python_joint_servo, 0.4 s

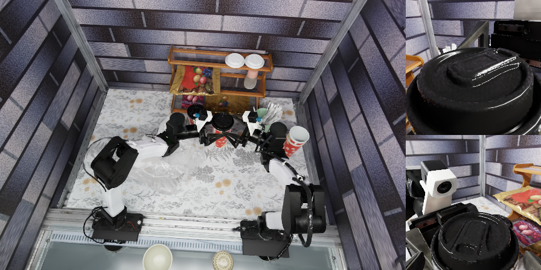R joints 5 78 40 38 -61 1, 342 -133 277, 43 90 -1, 90 -43 -3, 94. L joints -36 108 62 44 39 0, 353 -89 237, 25 -97 -3, -97 -25 1, 78. Camera -161 -34 1002, 53 1 -85, 6 -100 2
right.servo_j([0.083, 1.369, 0.690, 0.665, -1.058, 0.011])
right.gripper.move(0.094)
left.servo_j([-0.633, 1.878, 1.077, 0.765, 0.681, 0.003])
left.gripper.move(0.078)

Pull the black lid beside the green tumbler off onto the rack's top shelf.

right.servo_j([0.141, 1.407, 0.715, 0.694, -0.982, 0.014])
right.gripper.move(0.095)
left.gripper.move(0.075)
